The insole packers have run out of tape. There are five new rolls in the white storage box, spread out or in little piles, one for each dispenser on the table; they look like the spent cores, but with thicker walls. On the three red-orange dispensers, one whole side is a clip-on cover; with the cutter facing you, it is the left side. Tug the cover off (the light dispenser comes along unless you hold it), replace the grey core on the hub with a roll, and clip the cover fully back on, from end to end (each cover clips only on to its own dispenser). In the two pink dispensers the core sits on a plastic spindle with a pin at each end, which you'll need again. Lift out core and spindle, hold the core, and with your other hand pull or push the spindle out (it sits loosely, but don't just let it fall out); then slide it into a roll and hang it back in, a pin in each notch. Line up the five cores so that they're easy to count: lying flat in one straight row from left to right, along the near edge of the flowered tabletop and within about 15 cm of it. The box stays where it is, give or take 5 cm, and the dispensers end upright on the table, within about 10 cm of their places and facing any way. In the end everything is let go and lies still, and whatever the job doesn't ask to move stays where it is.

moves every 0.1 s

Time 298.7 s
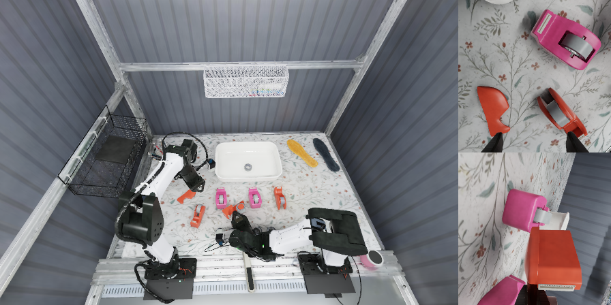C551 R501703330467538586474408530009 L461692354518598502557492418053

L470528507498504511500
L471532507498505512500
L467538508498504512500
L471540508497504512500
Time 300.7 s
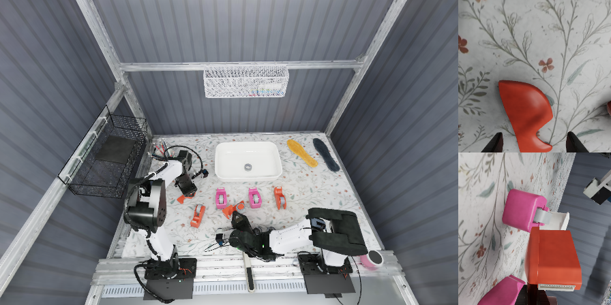C551 R501703330467538586474408530009 L447715360501600504554503416053

L496507494495501503500
L497503495497501502500
L499500497
L500500498
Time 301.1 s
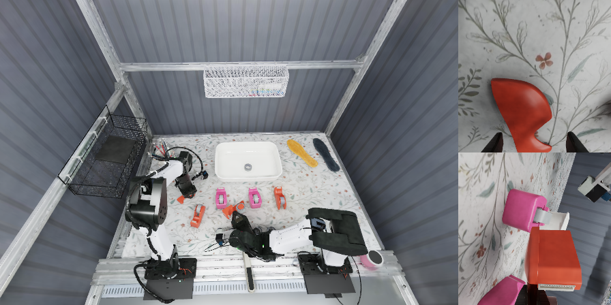C551 R501703330467538586474408530009 L446716359499600501553502415053

hold
hold
hold
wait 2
L499500503500494500506
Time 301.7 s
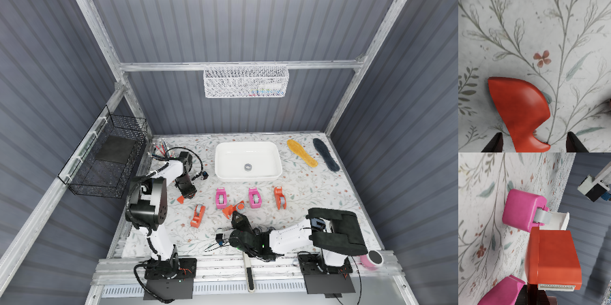C551 R501703330467538586474408530009 L445717358498600501553501415054

L498501504501488500506
L497502506501483500500
L496501508502480500500
L496504508502484500500
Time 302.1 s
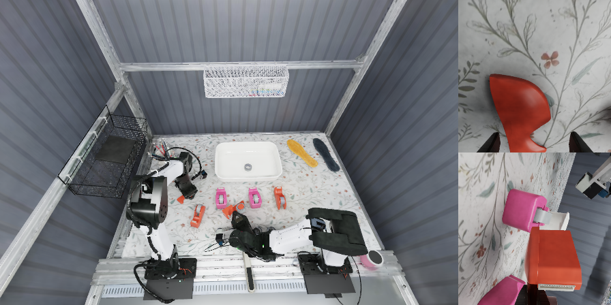C551 R501703330467538586474408530009 L445718358498600499563500422058

L497507508502489500500
L498506508503493500500
L498506507503495500500
L498507506503496500500
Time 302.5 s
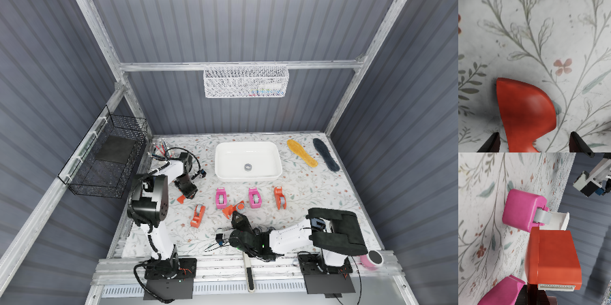C551 R501703330467538586474408530009 L445719359498600500567501426058

L498509504502497500500
L498509502501497500500
L498506501
L498504501
